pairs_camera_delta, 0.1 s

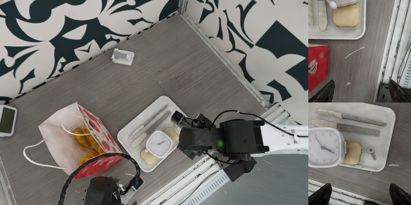R 123 116 600, -27 9 96, 61 -76 24, 91. L -97 302 557, 25 9 96, 68 69 -25, 86. Camera 756, 0 -32 -95

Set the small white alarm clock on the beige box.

R: position x=+2 y=+3 z=+1 rotation rx=-1.3 ry=+0.5 rz=-1.2 grip=+1 | L: position x=+0 y=+0 z=+0 grip=+1
